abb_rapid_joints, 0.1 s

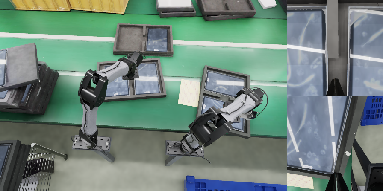R joints -54 80 66 -72 -1 40, 149 -453 127, 6 -4 -100, -100 6 -6, 4. L joints -29 116 89 -43 -14 -35, 425 79 61, 40 8 -92, 15 -99 -2, 0. Camera -195 -30 963, 47 2 -88, 6 -100 1
T_ROB_R: MoveAbsJ [-54.1,80.3,66.2,-71.7,-0.8,39.5], vmax, fine, tool0;
T_ROB_R: g_MoveTo 4.4;
T_ROB_L: MoveAbsJ [-28.6,116.5,88.9,-43.3,-14.2,-35.0], vmax, fine, tool0;
T_ROB_L: g_MoveTo 0.0;

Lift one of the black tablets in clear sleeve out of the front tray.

T_ROB_R: MoveAbsJ [-57.5,83.4,60.2,-65.2,-0.3,45.8], vmax, fine, tool0;
T_ROB_R: g_MoveTo 0.0;
T_ROB_L: MoveAbsJ [-28.6,115.8,89.5,-43.0,-14.8,-35.4], vmax, fine, tool0;
T_ROB_L: g_MoveTo 0.4;
